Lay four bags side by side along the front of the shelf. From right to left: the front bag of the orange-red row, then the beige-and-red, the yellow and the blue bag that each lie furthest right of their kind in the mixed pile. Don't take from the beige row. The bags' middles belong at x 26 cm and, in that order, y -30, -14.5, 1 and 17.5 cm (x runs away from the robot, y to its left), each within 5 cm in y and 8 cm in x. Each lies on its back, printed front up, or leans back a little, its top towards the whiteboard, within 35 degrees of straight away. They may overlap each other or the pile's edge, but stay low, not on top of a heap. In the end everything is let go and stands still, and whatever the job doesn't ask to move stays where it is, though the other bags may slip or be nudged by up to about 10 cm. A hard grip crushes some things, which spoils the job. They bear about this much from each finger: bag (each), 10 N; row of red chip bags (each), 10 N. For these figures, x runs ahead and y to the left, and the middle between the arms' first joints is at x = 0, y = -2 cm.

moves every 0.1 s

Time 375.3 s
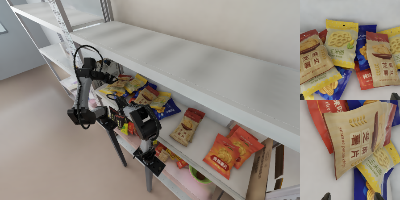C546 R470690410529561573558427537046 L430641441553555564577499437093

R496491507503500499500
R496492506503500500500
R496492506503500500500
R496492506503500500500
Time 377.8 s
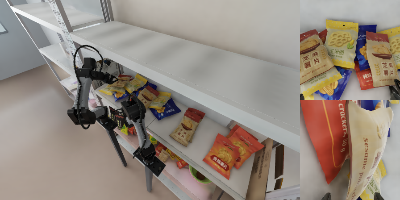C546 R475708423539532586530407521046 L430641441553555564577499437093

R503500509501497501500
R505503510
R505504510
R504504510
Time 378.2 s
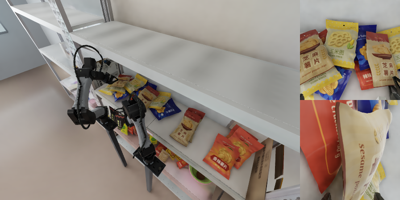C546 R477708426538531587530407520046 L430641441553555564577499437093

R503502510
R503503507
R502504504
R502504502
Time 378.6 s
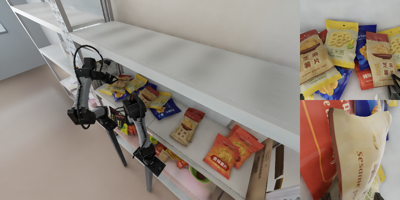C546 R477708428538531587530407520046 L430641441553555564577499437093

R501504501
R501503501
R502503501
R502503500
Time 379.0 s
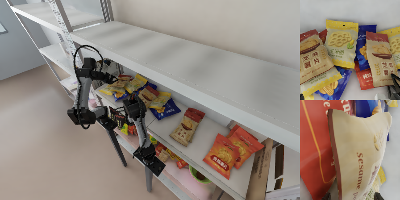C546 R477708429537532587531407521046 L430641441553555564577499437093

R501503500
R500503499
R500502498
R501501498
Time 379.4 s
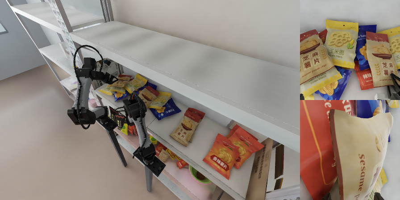C546 R477708429536532588531407521046 L430641441553555564577499437093

R501501498
R501501498
R501501498
R501501498
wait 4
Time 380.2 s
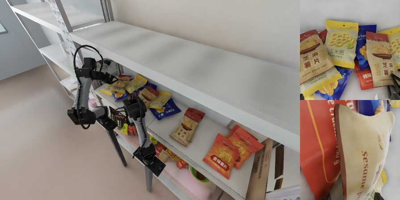C546 R477709428536532587531407522046 L430641441553555564577499437093

R500499500500501500469
R500499500500501500469
R500499500500501500483
hold
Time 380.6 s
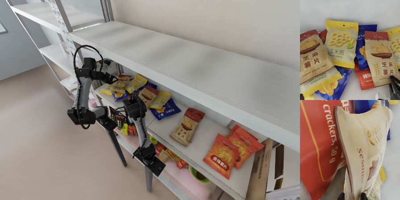C546 R478708428538531587531407520017 L430641441553555564577499437093

R498502501
R499502501
hold
hold
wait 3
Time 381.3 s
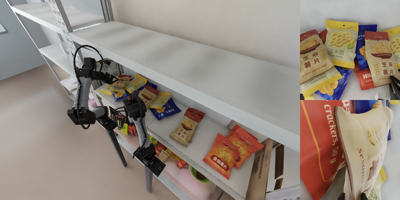C546 R478709428538532587531407520017 L430641441553555564577499437093

hold
R500485501502500499500 L500500500500500500460
R502469501504500498500 L500500500500500500460
R502467501505500498500 L500500500500500500465
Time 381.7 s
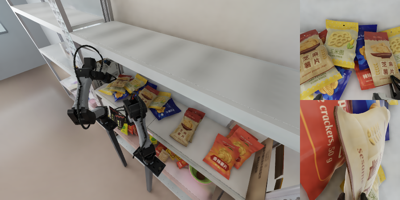C546 R478706428538532587531407520017 L430641441553555564577499437050

R503458501507501498500 L500500500500500500485
R504455500508501497500 L500500500500500500493
R504460499507502497500
R506454498508503497500
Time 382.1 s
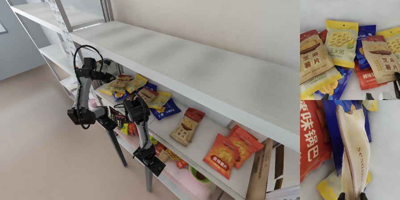C546 R478696429537528589529406517016 L430641441553555564577499437040

R507450496508505497500
R509447496509506497500
R510441496510507498500
R509439495510508498500
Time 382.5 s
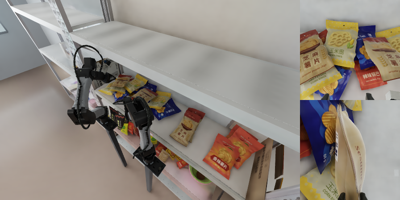C546 R479684428539524589526405514016 L430641441553555564577499437040

R509438494510508498500
R513438490510508498500
R517441487509508498500
R518448486509508498500
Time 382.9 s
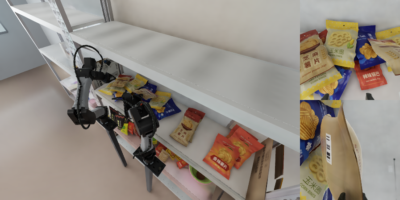C546 R482671425543519588524403510016 L430641441553555564577499437040

R524451483508508499500
R530455480508508500500
R531458479508507500500
R536465475507507500500 L510506496503504502500
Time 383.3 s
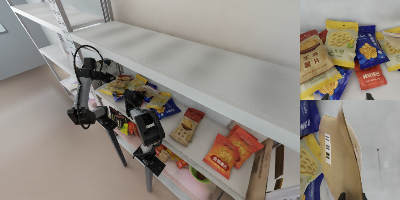C546 R489659420546515587524403504016 L431641441554555564577499436040

R537475473505506499500 L520511492505507505500
R538481471503505499500 L527516489508509507500
R538481471503504500500 L524515492510506507500
R536480472503503500500 L519513499511501507500
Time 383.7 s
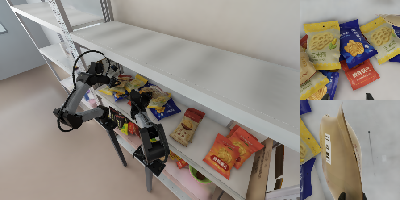C546 R501654411551515585524403502016 L442647434562556555562508422040

R535481472503503500500 L518512502512499507500
R523487482503502499500 L509505507510496504500
R522489482 L508504508510495503500
R525489480502501499500 L511505507511497503500
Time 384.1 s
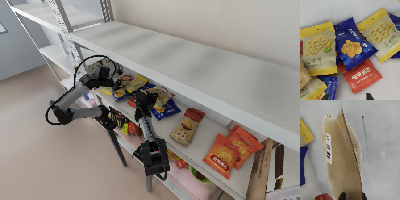C546 R510651404553515583524403503016 L448652432561556556556519420040

R531484474503501500500 L522510498511503505500
R523483480505502500500 L514507501509500503500
R520485481504500499500 L514506504509499503500
R521488480503500499500 L517508503510500503500
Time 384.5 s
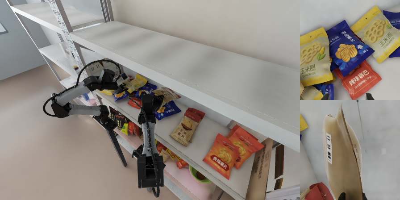C546 R519648397555516582525403502016 L455655429563555555548528417040

R528487474503500499500 L525513498510505505500
R530483468505501499500 L526516495511506506500
R526485470505499498500 L525514495512506506500
R523488472503498498500 L526512493512507506500
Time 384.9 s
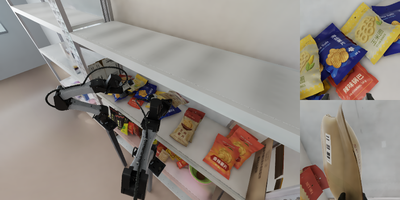C546 R531646384560516578527404499016 L464662425564556552536538415040

R511489485503496498500 L517505498510503503500
R510489486503495498500 L516506497510503503500
R512486483504494497500 L516508494510505503500
R522480473506497496500 L521513488511508505500
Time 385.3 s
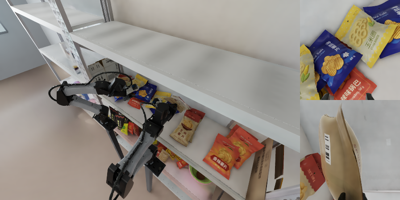C546 R539648376562520576531405501016 L470666421565555551527547416040

R513477482506496494500 L515510493509505504500
R507475488506492493500 L514510492509505504500
R507472487506490492500 L515510490510506504500
R518470476506494491500 L518513485511508505500
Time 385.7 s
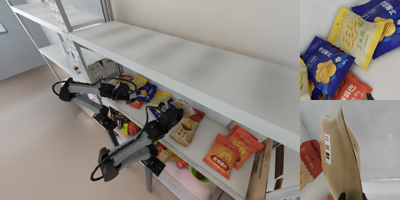C546 R546649367563521574534406498016 L476671417566556549515554417040

R512470485505494490500 L513509490509505503500
R508471490504491490500 L513511491509505504500
R509471489503490489500 L514512489510506504500
R520470477503494488500 L518513484511508505500
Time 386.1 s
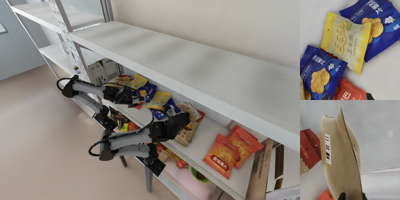C546 R553647359563521575536407496016 L481676411567557547504561421040

R514473485501495488500 L513510490508506504500
R502474499501492487500 L514511489509506504500
R494473508500491486500 L516511487510507504500
R495474506500494486500 L518515484510508505500
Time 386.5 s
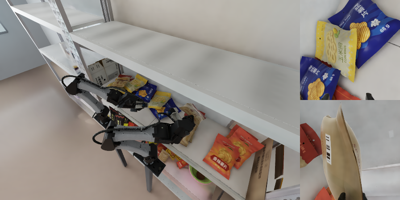C546 R556647356561520577537407495016 L486681406567558545492567426040

R497474504500497486500 L512510490508506503500
R499476502500498487500 L510505494507504502500
R500479502500499488500 L509503494507504501500
R501485502500499491500 L509506493507504502500
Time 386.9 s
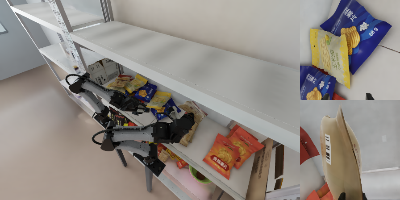C546 R555642356561515578528404496016 L490685402568559544484570430040

R501492501500500495500 L508505493506504502500
R501497500 L507502495505503501500
L506501496505502501500
L507500497504502500500
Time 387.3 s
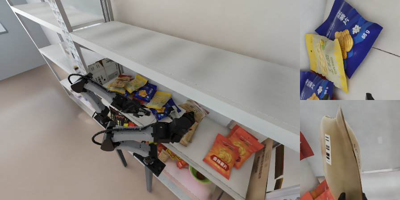C546 R555640357561513578525403496016 L491688400568560543479572434040

L507499497504502500500
L507498497504502500500
L506497497503501499500
L505495498
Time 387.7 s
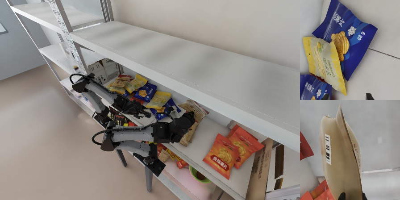C546 R555640357561513578525403496016 L492689399568560542475573436040

L504493500502499498500
L503492501502499498500
L503493501
L503493501
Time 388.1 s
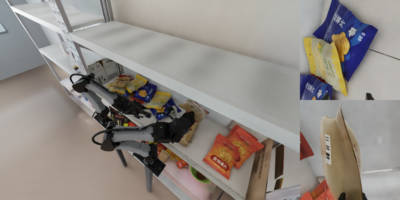C546 R555640357561513578525403496016 L493689398568560543476573436040

L503494501
L502496501
L501498501
hold
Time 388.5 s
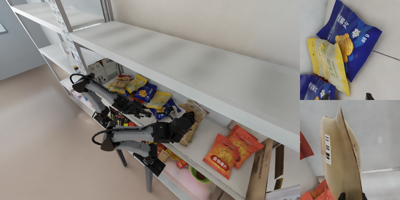C546 R555640357561513578525403496016 L493688399568558544477574437040

hold
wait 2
L507513502506501499500
L515525504513502498500
L514529505514502499500
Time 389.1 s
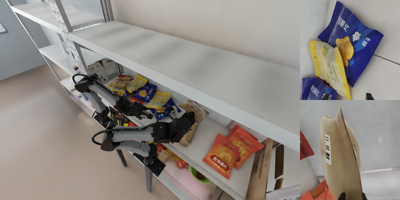C546 R555640357561513578525403496016 L496692399569556547476578442040

L514532507516503498500
L519526507518504495500
L518520506515503494500
L519521508516503494500
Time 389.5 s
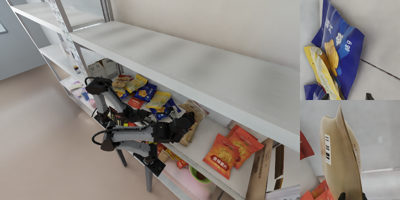C546 R555640357561513578525403496016 L501704400570548553472586458040

L521514510515503492500
L518511509512502493500
L515505513509501494500
L515497515506500494500
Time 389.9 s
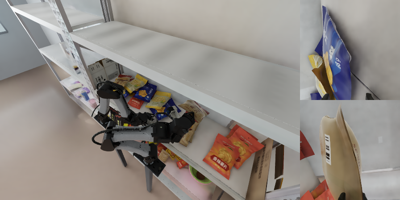C546 R555640357561513578525403496016 L507710402573539556474592469040

L515497515504500495500
L511499510502500497500
L510499508
L508500507
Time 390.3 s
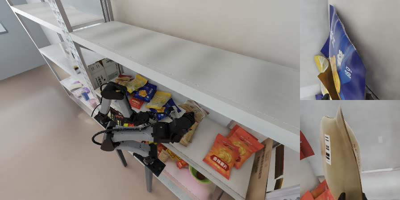C546 R555640357561513578525403496016 L511709405574535558478593472040

L508502508
L507505507
L507505507
L507505507
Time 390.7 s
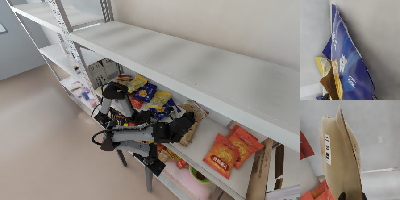C546 R555640357561513578525403496016 L513709407574534558478594473040

L505504506
L503504503
L501504501
L501505501
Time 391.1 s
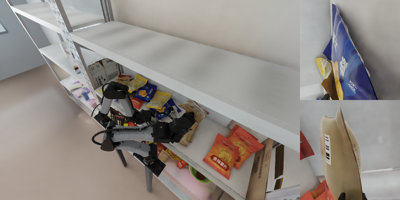C546 R555640357561513578525403496016 L514709408574534558478594473040

L501505501
L500504501
L500504501
L499503501
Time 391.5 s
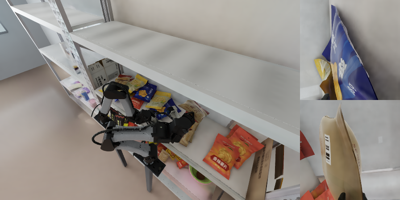C546 R555640357561513578525403496016 L515709408574535557478593472040

L499503501
L498502501
L498502500
L498502500
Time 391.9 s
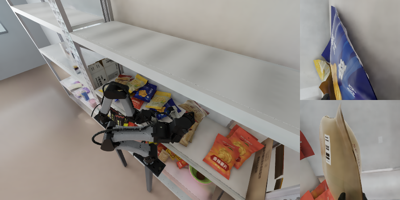C546 R555640357561513578525403496016 L515709408575535556478593471040

L497502500
L498502500
L498502500
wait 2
L499501500500500500477
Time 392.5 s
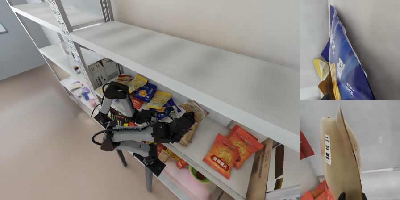C546 R555640357561513578525403496016 L515710408575535556477593472034

L499500500500500500477
L499500500500500500488
hold
hold
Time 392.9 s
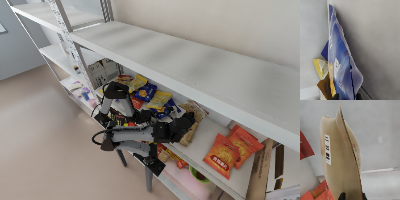C546 R555640357561513578525403496016 L514710408574536556477593472019

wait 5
L500495488499498497500
L499492477497496495500
L498487468495494492500
L499483464494493491500
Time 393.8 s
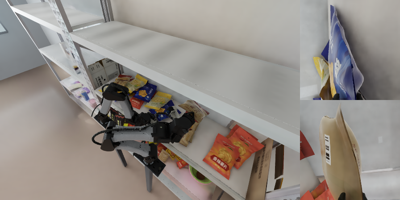C546 R555640357561513578525403496016 L513710401575535557480593470019

L500477465492492490500
L500471466491491489500
L499461470493493489500
L497454475496494490500
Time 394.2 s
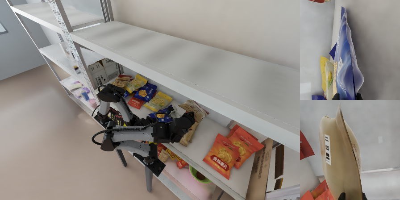C546 R555640357561513578525403496016 L513704389576533557488592463019

L494442485502497492500
L494432493507499494500
L492423503512500495500
L490420510515501497500
